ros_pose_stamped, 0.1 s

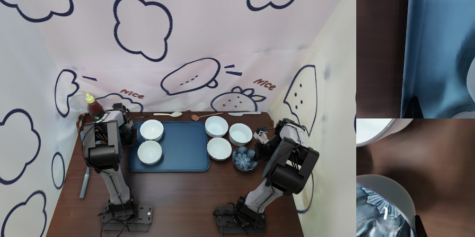R 234 -322 62, -2 26 -96, 1 -96 -26, 7. L 313 254 16, 1 -18 -98, 14 -97 18, 0. Camera -156 43 925, 57 -1 -82, 2 -100 2
right_pose: {position: {x: 0.2345, y: -0.3218, z: 0.0619}, orientation: {x: -0.991, y: -0.005, z: 0.012, w: 0.133}}
right_gripper: {position: 0.0070}
left_pose: {position: {x: 0.3131, y: 0.2545, z: 0.0161}, orientation: {x: 0.993, y: 0.072, z: 0.000, w: 0.089}}
left_gripper: {position: 0.0000}

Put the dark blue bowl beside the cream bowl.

right_pose: {position: {x: 0.2303, y: -0.3211, z: 0.0477}, orientation: {x: -0.991, y: -0.005, z: 0.008, w: 0.130}}
right_gripper: {position: 0.0000}
left_pose: {position: {x: 0.3129, y: 0.2558, z: 0.0072}, orientation: {x: 0.995, y: 0.076, z: 0.000, w: 0.071}}
